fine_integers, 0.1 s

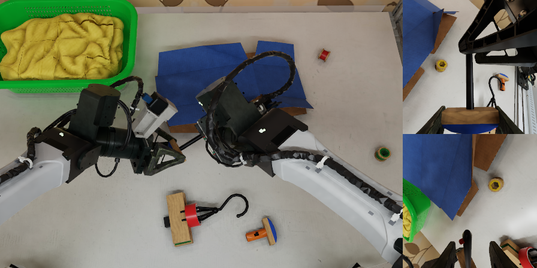R 311 -42 147, 41 31 -86, -69 -51 -51, 41. L 281 32 133, 7 -86 -51, -81 -35 48, 57. Camera 14 -27 834, 40 1 -92, 0 -100 -1
31069,-4192,14679,-23595,11928,-3203,4072,28058,3185,13261,19496,-9433,6231,5731

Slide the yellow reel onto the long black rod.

31067,-4060,14482,-23633,11903,-2990,4062,28192,2912,13677,19452,-9504,6387,1644
